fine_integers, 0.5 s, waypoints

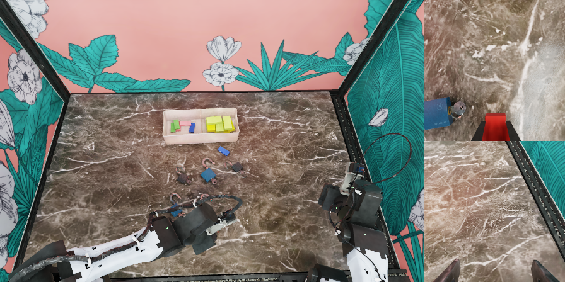R 257 -384 138, 71 -23 -67, -30 -95 0, 68. L 163 -8 59, 21 -48 -85, -93 -38 -1, 18. Camera -10 3 920, 49 -2 -87, -3 -100 0
25697,-38407,13783,27277,-4181,12155,6842,16271,-831,5931,22979,-15457,6559,1754

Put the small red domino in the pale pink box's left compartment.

25689,-38408,13769,27258,-4201,12152,6825,21582,1085,13627,25186,-12890,7224,336
